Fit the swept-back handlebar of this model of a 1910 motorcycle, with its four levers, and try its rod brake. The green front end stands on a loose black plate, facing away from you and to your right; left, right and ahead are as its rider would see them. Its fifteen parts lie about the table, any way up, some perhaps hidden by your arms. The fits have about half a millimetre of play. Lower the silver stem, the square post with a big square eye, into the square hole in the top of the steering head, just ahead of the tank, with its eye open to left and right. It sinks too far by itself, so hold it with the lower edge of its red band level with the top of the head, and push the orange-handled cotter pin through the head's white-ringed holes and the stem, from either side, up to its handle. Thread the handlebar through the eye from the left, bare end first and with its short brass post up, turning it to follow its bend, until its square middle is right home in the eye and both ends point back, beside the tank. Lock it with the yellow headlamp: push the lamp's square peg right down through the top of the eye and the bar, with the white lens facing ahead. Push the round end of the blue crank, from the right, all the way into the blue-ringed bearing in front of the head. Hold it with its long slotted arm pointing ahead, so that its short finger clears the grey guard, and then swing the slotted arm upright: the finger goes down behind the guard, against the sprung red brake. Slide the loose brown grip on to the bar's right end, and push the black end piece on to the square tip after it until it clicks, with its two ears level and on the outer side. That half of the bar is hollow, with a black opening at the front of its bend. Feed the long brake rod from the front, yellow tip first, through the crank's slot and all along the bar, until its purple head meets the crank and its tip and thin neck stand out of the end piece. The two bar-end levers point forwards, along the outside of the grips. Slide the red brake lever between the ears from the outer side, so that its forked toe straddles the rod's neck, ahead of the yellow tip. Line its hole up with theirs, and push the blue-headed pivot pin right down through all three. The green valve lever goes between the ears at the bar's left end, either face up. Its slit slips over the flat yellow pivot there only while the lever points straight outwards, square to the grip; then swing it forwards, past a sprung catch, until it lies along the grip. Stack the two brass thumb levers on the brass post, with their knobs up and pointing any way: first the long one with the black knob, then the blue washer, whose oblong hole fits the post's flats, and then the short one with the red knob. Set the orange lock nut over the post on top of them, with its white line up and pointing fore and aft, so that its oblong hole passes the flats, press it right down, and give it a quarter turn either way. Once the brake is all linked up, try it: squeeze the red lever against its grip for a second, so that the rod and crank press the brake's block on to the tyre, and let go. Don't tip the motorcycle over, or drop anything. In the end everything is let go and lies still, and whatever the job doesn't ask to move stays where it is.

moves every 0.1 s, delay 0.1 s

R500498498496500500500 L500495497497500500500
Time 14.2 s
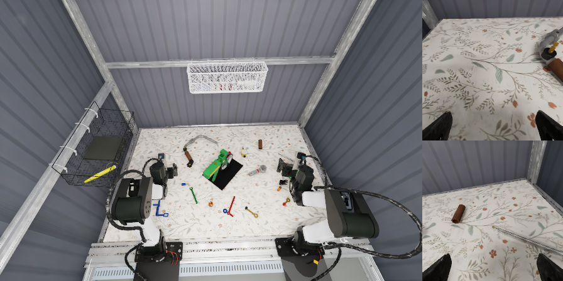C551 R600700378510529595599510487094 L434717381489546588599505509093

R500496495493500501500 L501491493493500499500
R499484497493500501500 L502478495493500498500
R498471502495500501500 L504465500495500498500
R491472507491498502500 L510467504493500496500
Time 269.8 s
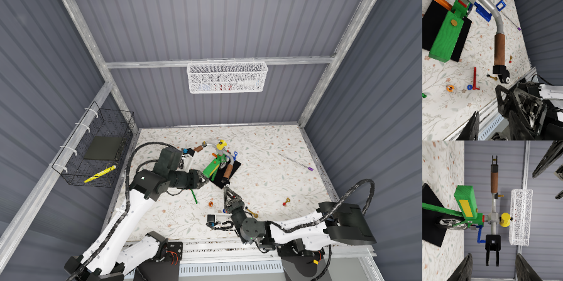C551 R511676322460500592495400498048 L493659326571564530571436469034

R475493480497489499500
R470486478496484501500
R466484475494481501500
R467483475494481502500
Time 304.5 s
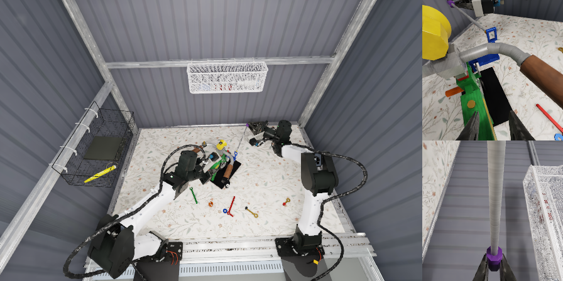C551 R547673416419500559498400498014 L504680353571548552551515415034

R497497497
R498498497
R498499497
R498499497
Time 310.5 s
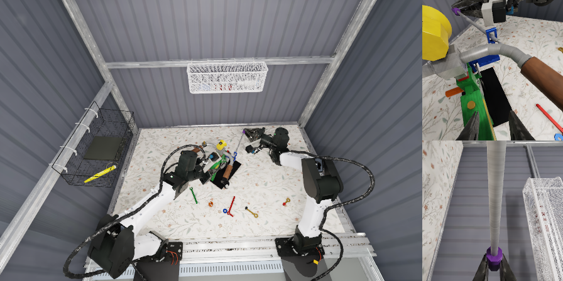C551 R541675406419501559500400501013 L504680353571548551551515415034

R496492497503500499490
R496492497503500499490
R496492497503500499490
R497493497503500499490
R497493497
R497496498
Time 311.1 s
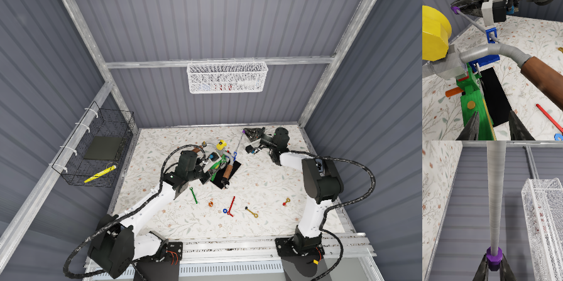C551 R541673405419500559499400499013 L504680353571548551551515415034

R498498499
hold
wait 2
R502501497499503501509
R504501493499506501500
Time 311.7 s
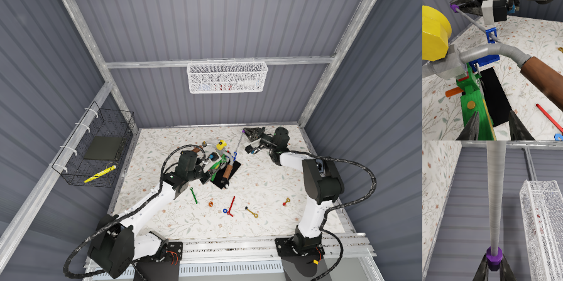C551 R541673405420500559499400498014 L504680353571548551551515415034

R502501491500506501500
R502498491501503501500
R502496494
R502496494
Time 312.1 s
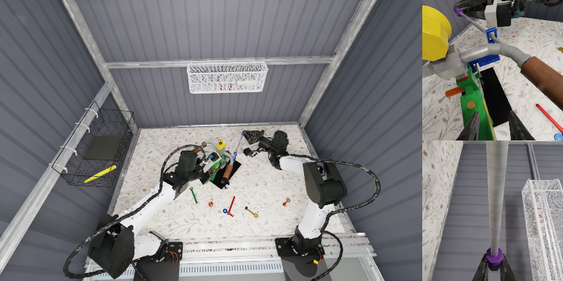C551 R540674401423501563498400500014 L504680353571548551551515415034

R501497495
R501497494
R501497493
R500497493
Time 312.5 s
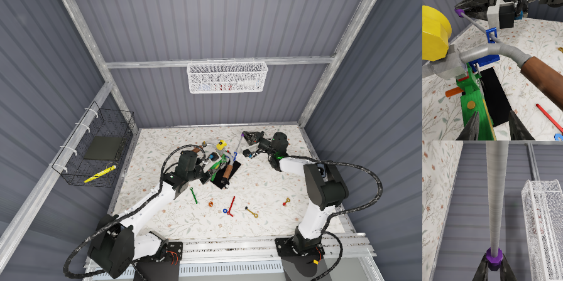C551 R539674399423501564498400500014 L504680353571548551551515415034

R501497495
R502497498
R504497500
R504497500
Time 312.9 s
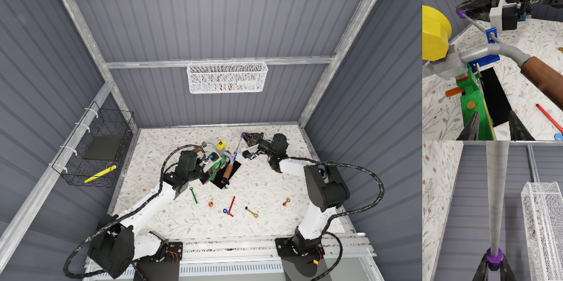C551 R538674398423501564498400499014 L504680353571548551551515415034

R503497500
R503497500
R503498500
R503499500
R502500500
hold
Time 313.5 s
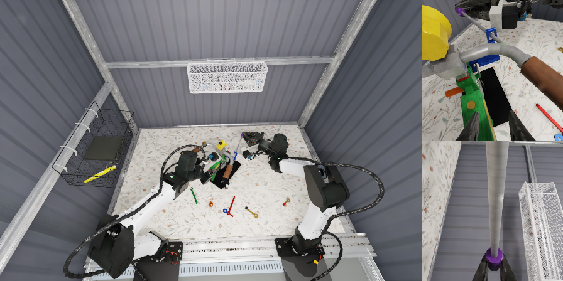C551 R538673398423499564499400498014 L504680353571548551551515415034

hold
hold
hold
R501502500
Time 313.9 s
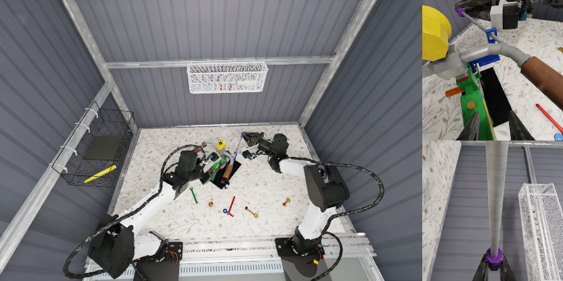C551 R538673398422499563499400498014 L504680353571548551551515415034

hold
hold
hold
hold
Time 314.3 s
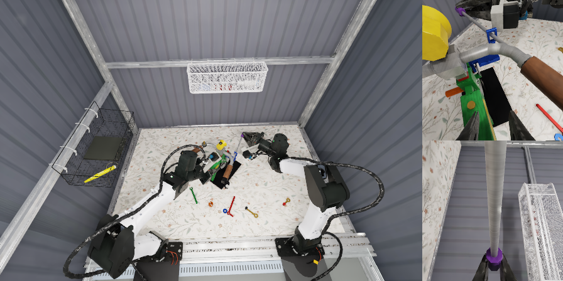C551 R538673398422499563499400498014 L504680353571548551551515415034

R500501498499502501500
R499501495499505501500
R498500493500505501500
R497496492501504500500
R496493494503503499500
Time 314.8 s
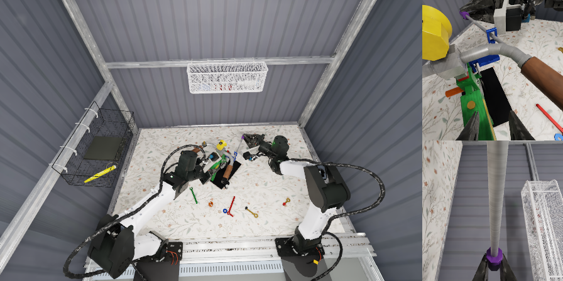C551 R539675396424500565501400501014 L504680353571548551551515415034

R494493493503502499500
R493493492503502499500
R492493492503501499500
R490494491
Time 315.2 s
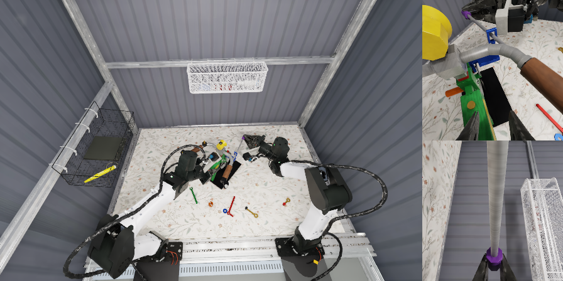C551 R539675395425500567501400501014 L504680353571548551551515415034

R491495491
R492495491
R493495493
R494495495
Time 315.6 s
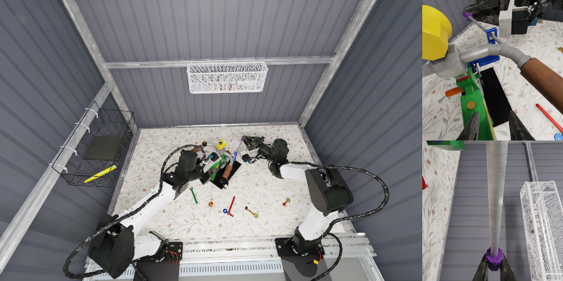C551 R538675393425500566501400501014 L504680353571548551551515415034

R495495497
R495495497
R495495497
R495495497
R496496498
R498497500
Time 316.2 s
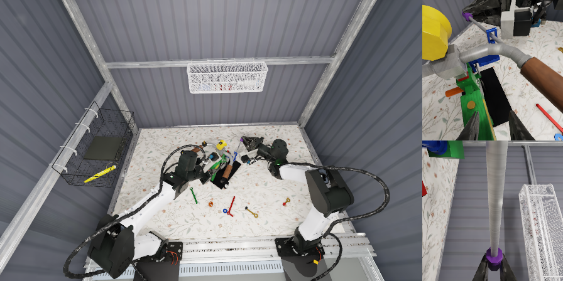C551 R536674392424499565500400499014 L504680353571548551551515415034

R501499502
R501500502
R501500502
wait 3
R500500499
R500499497500503500500
R498499494
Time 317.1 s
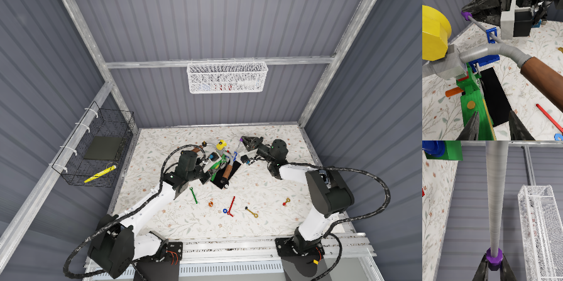C551 R536673392425499567499400498014 L504680353571548551551515415034

R497500491
R495501489
R495501489
R495501489
